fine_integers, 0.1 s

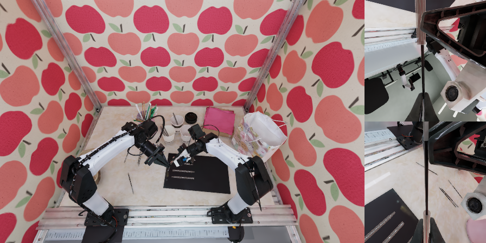R 222 -18 155, -24 82 -52, 69 52 50, 7. L 170 6 223, -48 -74 -47, 54 -67 51, 2. Camera -114 -48 890, 63 -2 -78, -1 -100 1
22228,-1810,15498,-7535,-22151,-10686,735,17042,571,22283,21603,4157,-9130,191

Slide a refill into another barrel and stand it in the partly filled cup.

22152,-1801,15726,-7438,-22178,-10705,0,18929,373,19982,21565,4196,-9113,0
